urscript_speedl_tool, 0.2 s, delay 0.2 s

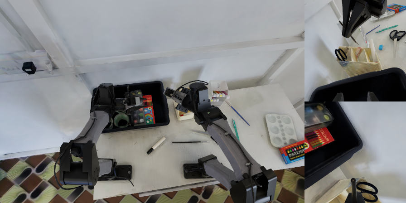R 106 675 410, -40 58 71, 44 -55 71, 4. L -49 686 375, 96 21 19, 10 39 -92, 29. Camera 900, -1 87 49, 100 2 0

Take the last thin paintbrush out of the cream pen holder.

speedl(in_tool([0.023, 0.019, 0.000, 0.06, -0.05, 0.44]), a=5) # right
rq_move(255) # right
speedl(in_tool([0.000, 0.000, 0.000, 0.00, 0.00, 0.00]), a=5) # left
rq_move(174) # left
